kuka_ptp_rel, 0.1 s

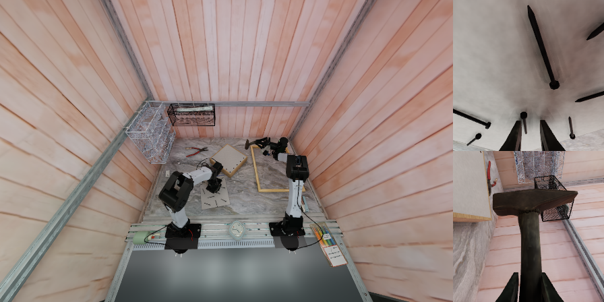R joints -5 139 92 58 -77 -74, 553 -187 170, 31 95 4, 9 -7 99, 21. L joints -32 101 59 -47 12 -90, 234 116 16, -10 -19 -98, 85 -52 1, 18. Camera -114 66 878, 63 -2 -77, -2 -100 1

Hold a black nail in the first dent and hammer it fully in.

R: GRIP(0.0)
L: PTP_REL {A1 -0.06, A2 -0.71, A3 0.17, A4 -0.70, A5 -0.01, A6 -0.09}
L: GRIP(18.3)
